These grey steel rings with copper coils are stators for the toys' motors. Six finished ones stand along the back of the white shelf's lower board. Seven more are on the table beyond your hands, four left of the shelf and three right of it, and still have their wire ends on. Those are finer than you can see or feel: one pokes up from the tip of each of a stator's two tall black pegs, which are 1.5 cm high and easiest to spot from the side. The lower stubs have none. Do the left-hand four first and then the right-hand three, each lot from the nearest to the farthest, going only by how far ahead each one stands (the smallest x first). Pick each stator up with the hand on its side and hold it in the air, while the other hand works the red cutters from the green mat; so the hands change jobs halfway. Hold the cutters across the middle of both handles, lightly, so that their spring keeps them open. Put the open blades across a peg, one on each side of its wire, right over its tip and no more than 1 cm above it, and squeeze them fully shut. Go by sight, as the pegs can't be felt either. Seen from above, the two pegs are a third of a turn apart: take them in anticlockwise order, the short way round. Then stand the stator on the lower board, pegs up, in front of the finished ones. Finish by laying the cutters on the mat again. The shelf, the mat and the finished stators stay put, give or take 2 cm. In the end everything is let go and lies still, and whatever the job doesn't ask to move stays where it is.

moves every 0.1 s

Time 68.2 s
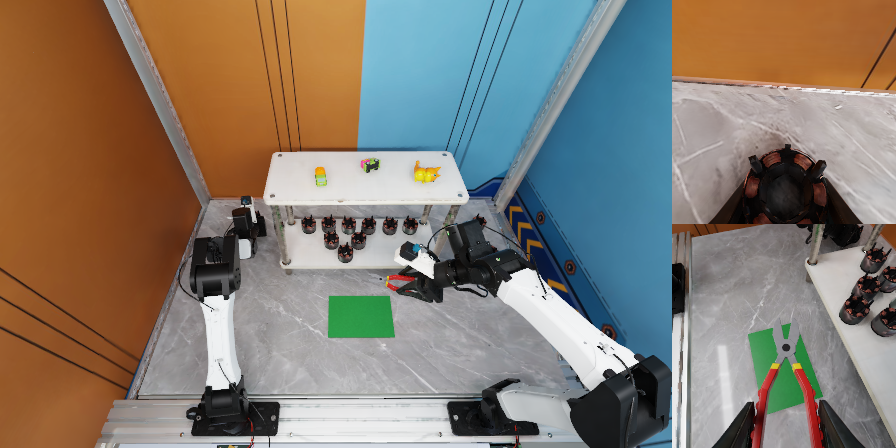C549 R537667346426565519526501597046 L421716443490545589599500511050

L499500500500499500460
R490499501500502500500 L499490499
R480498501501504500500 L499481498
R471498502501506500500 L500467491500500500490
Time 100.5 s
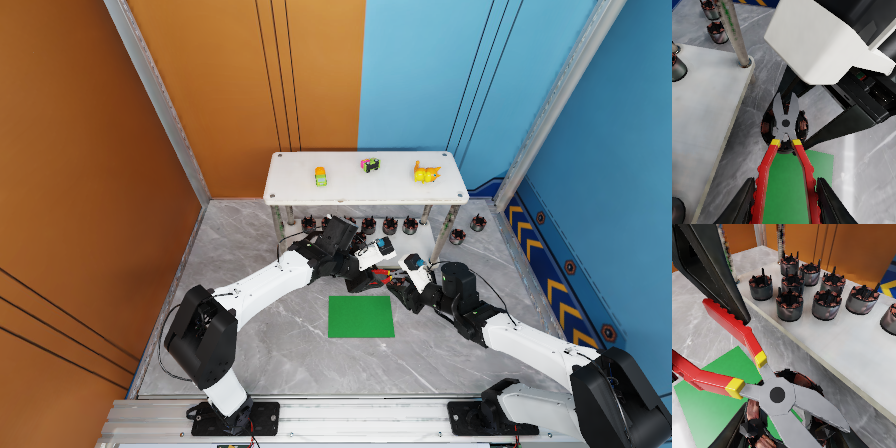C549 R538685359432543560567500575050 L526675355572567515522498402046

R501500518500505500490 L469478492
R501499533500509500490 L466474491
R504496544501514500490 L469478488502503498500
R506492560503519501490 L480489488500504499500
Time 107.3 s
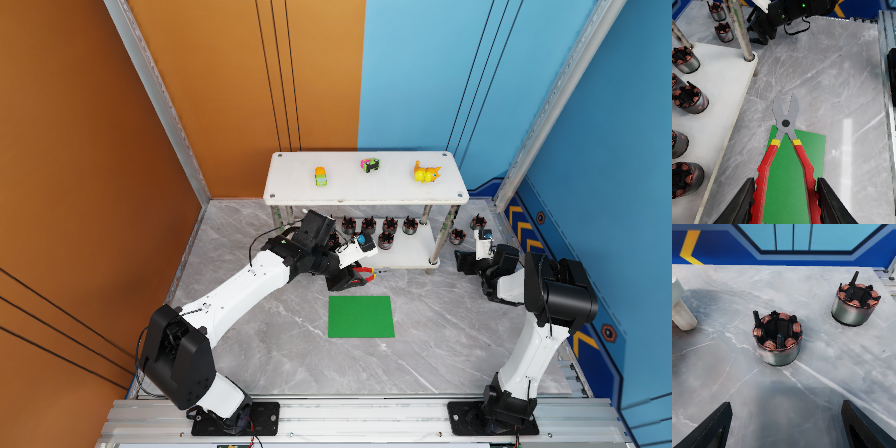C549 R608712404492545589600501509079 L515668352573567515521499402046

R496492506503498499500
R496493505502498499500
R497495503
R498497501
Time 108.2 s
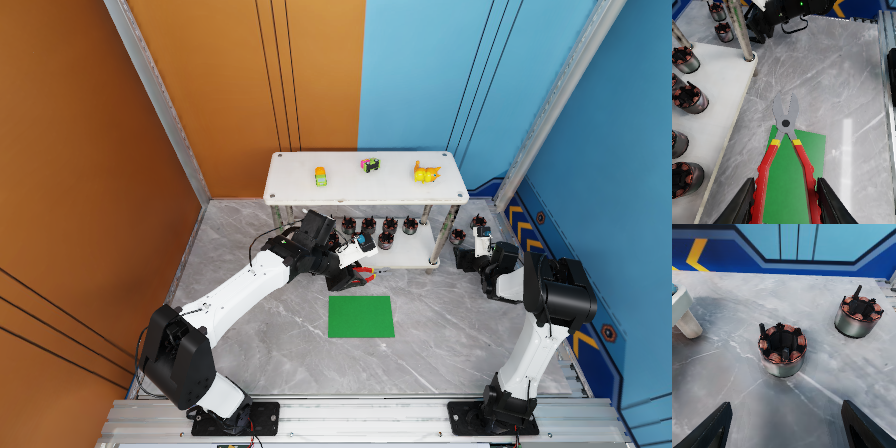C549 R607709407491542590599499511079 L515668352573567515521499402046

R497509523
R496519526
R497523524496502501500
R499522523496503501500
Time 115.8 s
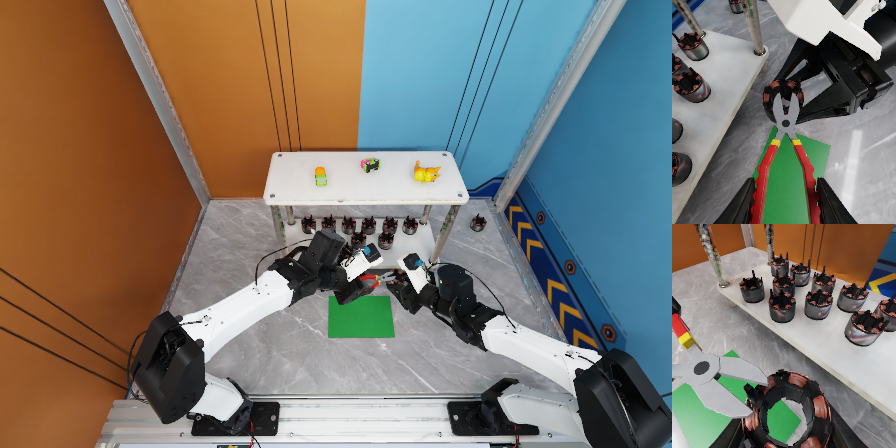C549 R537685359437543565572500570049 L519673350571565527536500407046

L522496497501500497500
L523503497500500500500
L520506500499499502500
L510504503
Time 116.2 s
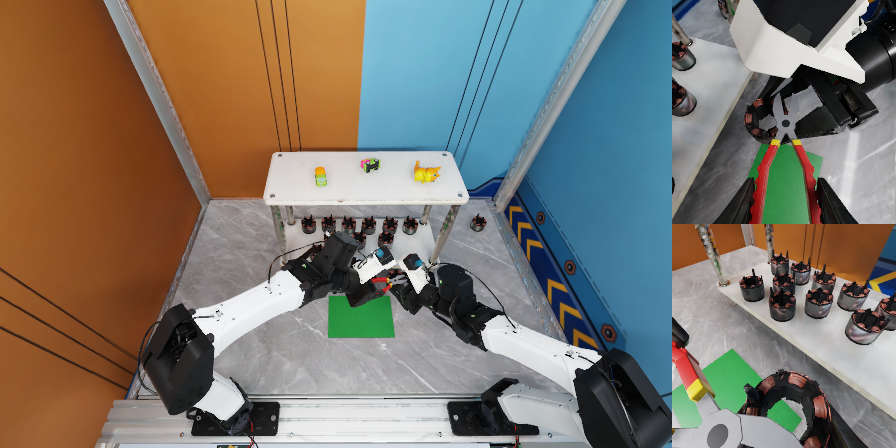C549 R538685359437543565572500570049 L526674348571566525534500406046

L503501504
L499500502
L499499502
hold
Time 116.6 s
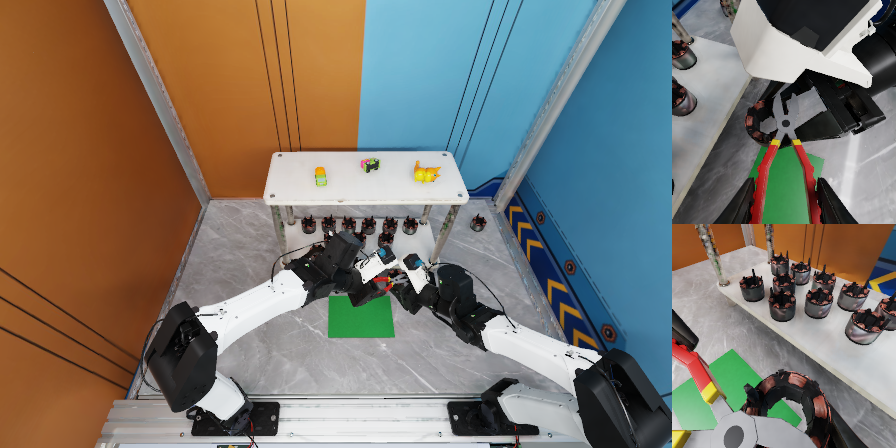C549 R538685359437543565572500570049 L527674349570566526535500406046

hold
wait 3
L500500500500500500460
L500500500500500500460
L500500500500500500472
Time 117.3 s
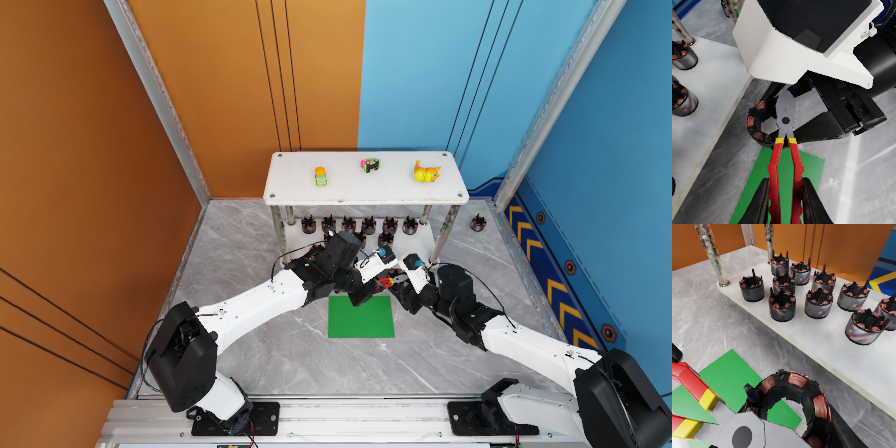C549 R538685359437543565572500570049 L527674349570566526535500406024

L500500500500500500476
L500500500500500500476
L500500500500500500476
L494495497500500500521
L487490495500500500521
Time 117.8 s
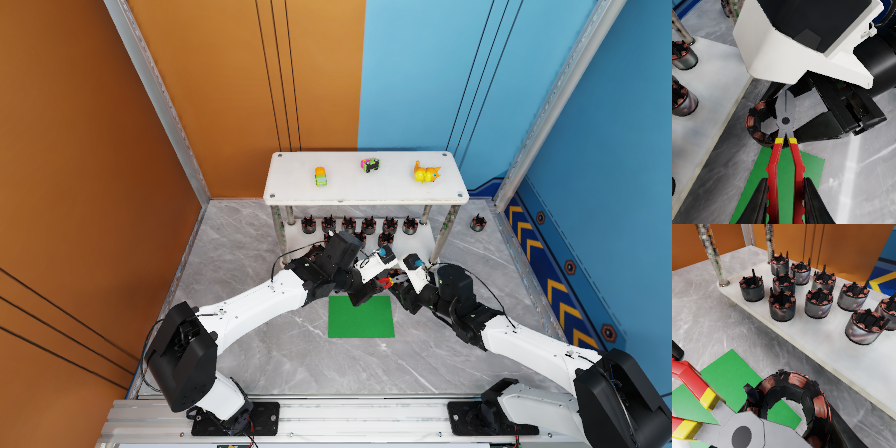C549 R538685359437543565572500570049 L527674349570566526535500406036

R498500508501504500490 L474486490500500500518
R496500516501508500490 L463482484
R491500530501515500490 L449485478
R490500541501520501490 L441496471498503502500
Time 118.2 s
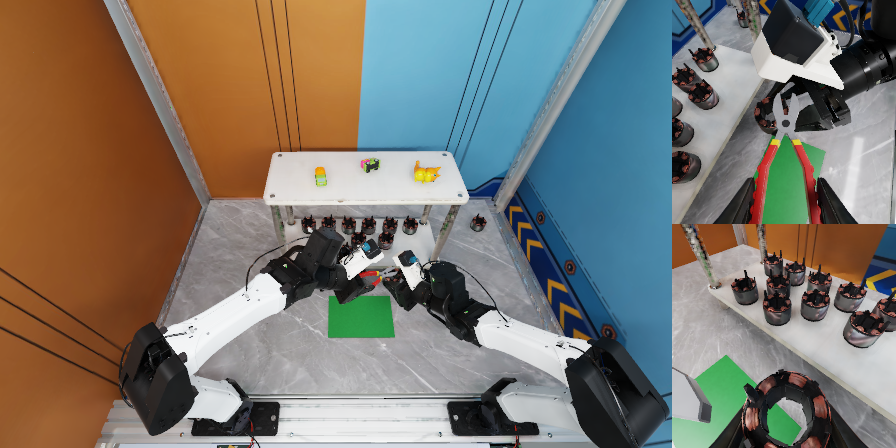C549 R535686363442545568576500565049 L516665347571563531539502408046

R489498553501527501490 L443507469496504503500
R490496562502533501490 L448510469496505504500
R492497564503535501490 L460512471495506504500
R495501562503536501490 L468512473495507503500
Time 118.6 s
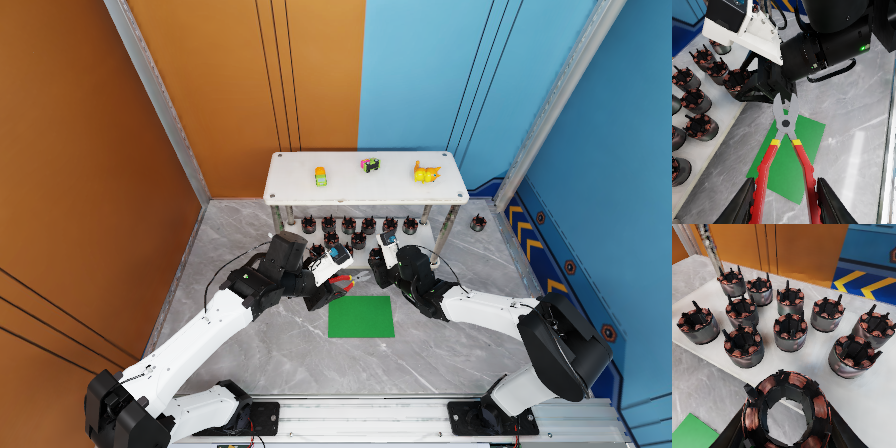C549 R527685381461545581590500543049 L501663342570563533540502408046

R503516547502529501490 L480513478495507503500
R508530534502522500490 L489515481495506503500
R511539519501514499490 L496514484496505502500
R509538512501509499490 L497513486496504501500
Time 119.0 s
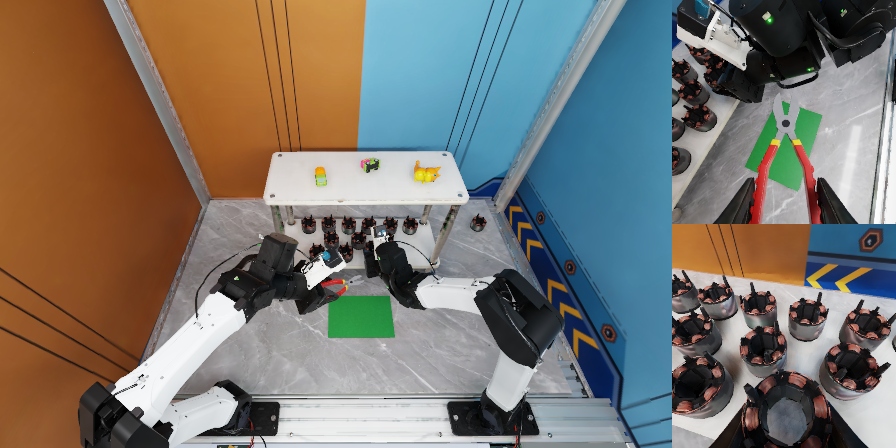C549 R526694391477545586597499526049 L497664340570564530538502408046

R507527508502505500490 L497511487497504501500
R507520505503504501490 L498509488497504501500
R508515503502503501490 L498507491498503501500
R509514500501503500490 L499505494
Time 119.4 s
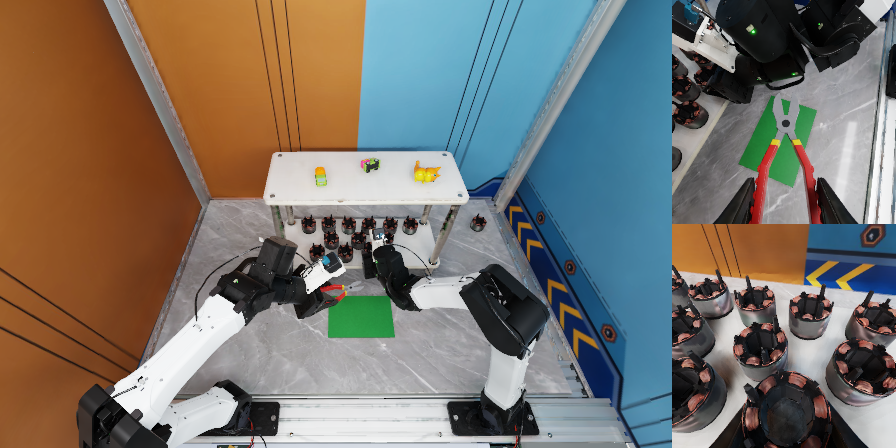C549 R525696392477542588597501525049 L497666338570566527536500407046

R510514499500503498490 L499503497
R509515498499503498490
R510516498498503498490
R511517498498503497490
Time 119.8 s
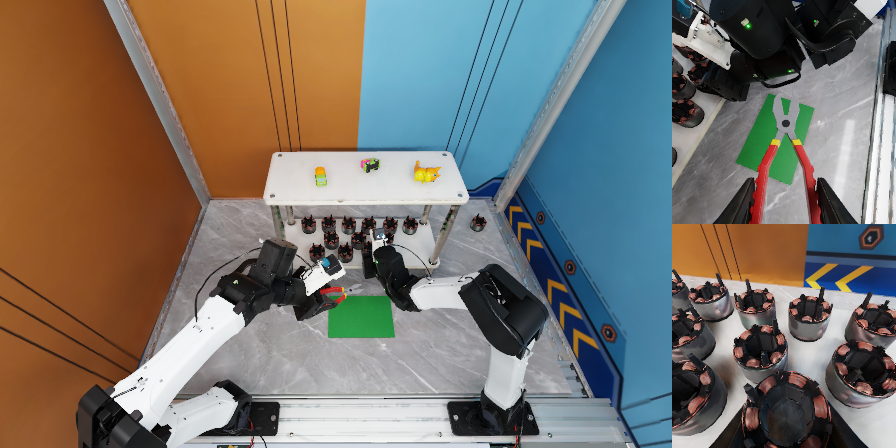C549 R525697393477542588597501524049 L497666337571566526535500406046

R509515497498503497490
R506510498499502498490
R504503500
R503503500
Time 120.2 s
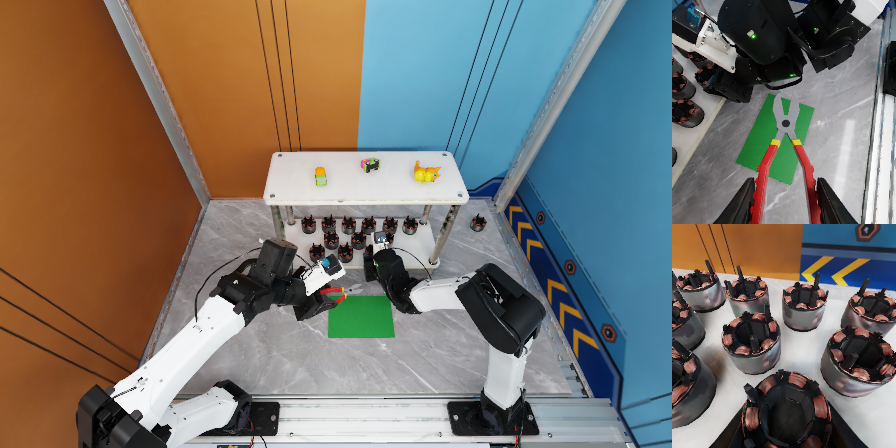C549 R527699392479542588597500523049 L497666337571566526535500406046

R502503500
R502503500
R502503500
R502503499
R502503499
R501502499
R502502500
R501502499
R501502499
R501502500
R501502500499500499517
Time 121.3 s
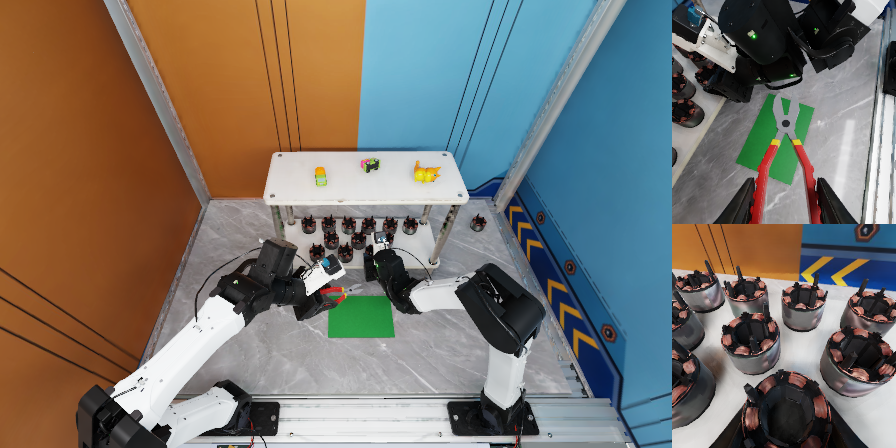C549 R527699392479542588597500523049 L497666337571566526535500406046

R501502499499500499517
R501502499499500499515
R499503498
R497503497
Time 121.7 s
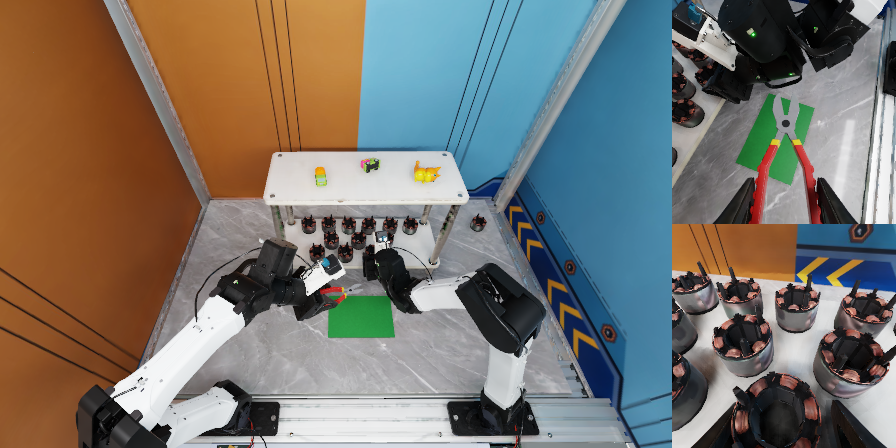C549 R528699393481542589598499521064 L497666337571566526535500406046

R497502497
R499498489
R501493481
R505483468
R506470460
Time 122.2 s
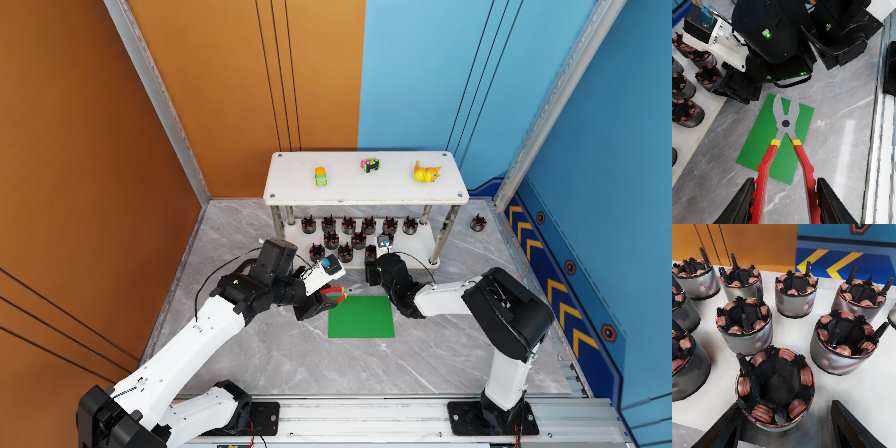C549 R530699386481544588597498522064 L497666337570566526535500406046

R524468460501503502500
R543472464501508502500
R564484472500512501500
R574492479499514500500
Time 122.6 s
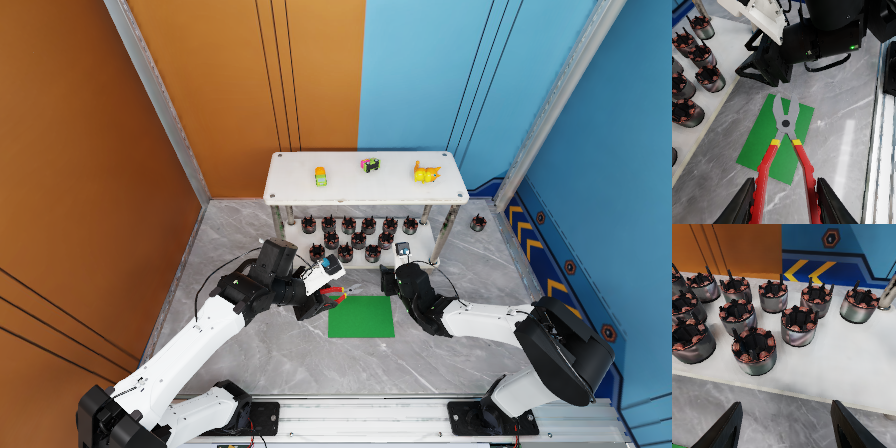C549 R542690375485542589599500517064 L497666337570566526535500406046

R579496483499515500516
R576496483499514500516
R573496484500513500509
R571497486499511500500
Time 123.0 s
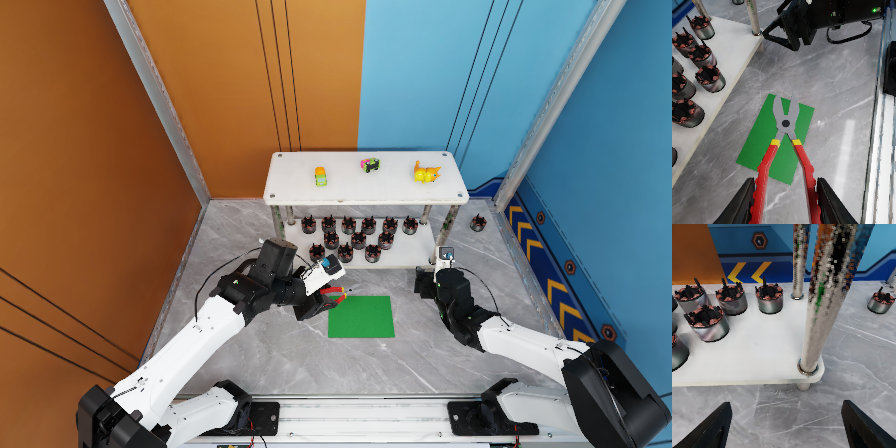C549 R570688371503541591600500497079 L497666337570566526535500406046

R569502495498511499500
R567506503498511499500
R558513520498510500500
R552516533499509500500
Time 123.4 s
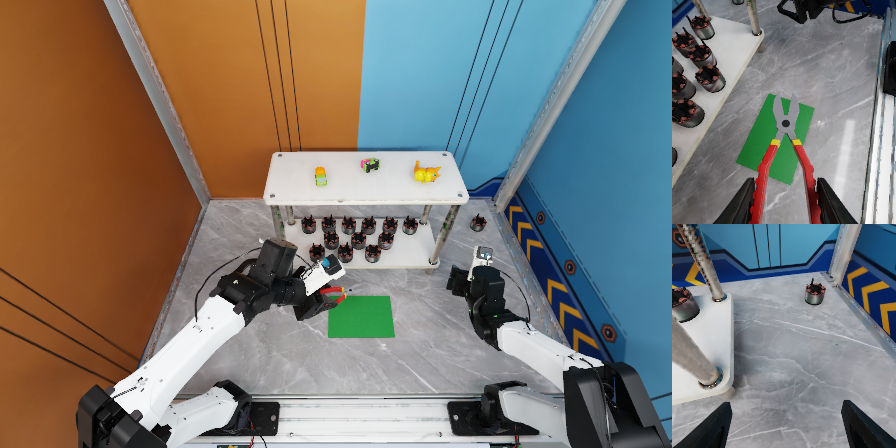C549 R596693372522546586597498476079 L497666337570566526535500406046

R540513551502508501500
R532501567507508501500
R525489579512509500500
R523490582513510499500
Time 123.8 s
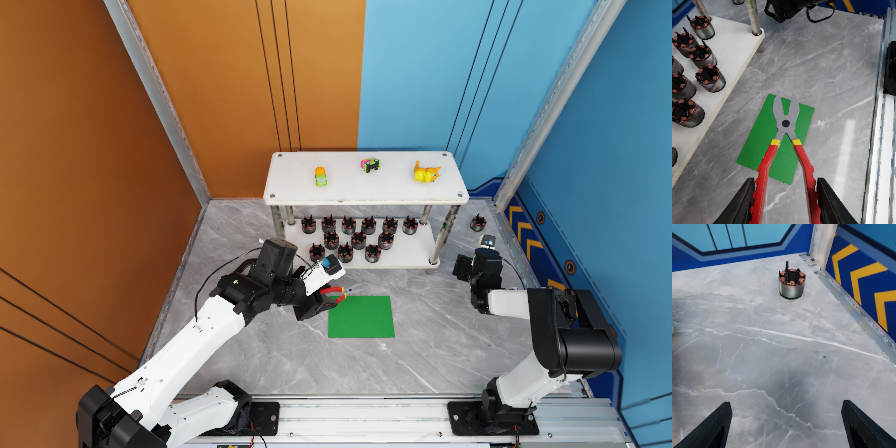C549 R607702390531550581594496466079 L497666337570566526535500406046

R525496577511512499500
R528501573509514500500
R529504562508512500500
R527507553506510500500
